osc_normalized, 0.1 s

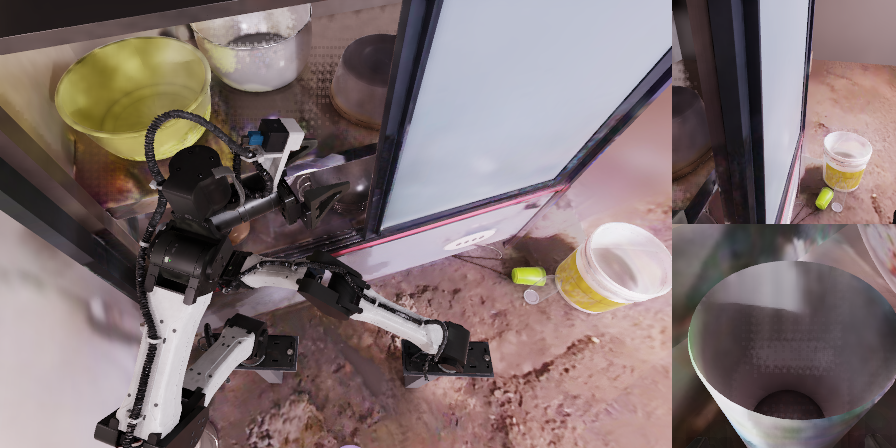R 260 453 24, 49 78 -39, 85 -52 2, 69. L 180 62 480, 53 -85 -3, -85 -53 3, 91. Camera -163 46 909, 50 0 -87, 3 -100 2

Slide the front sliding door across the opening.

[-0.022, -0.042, 0.046, 0.003, 0.000, -0.005, -0.49, 0.000, 0.000, 0.000, 0.000, 0.000, 0.000, -0.97]
